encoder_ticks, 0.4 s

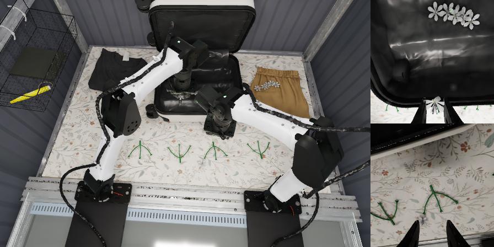R joints 46 94 71 -64 5 58, 218 -98 113, 10 -1 -99, -21 -98 -1, 34. L joints -38 129 128 -87 -5 -37, 352 43 150, 7 5 -100, -3 -100 -5, 22. Camera -144 1 862, 47 2 -88, 6 -100 0
2576,3118,2854,1324,2101,2708,34,1610,3518,3499,1056,1994,1631,22

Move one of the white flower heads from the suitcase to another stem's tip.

2460,3120,2954,1246,2096,2492,34,1620,3360,3309,1080,2013,1672,18
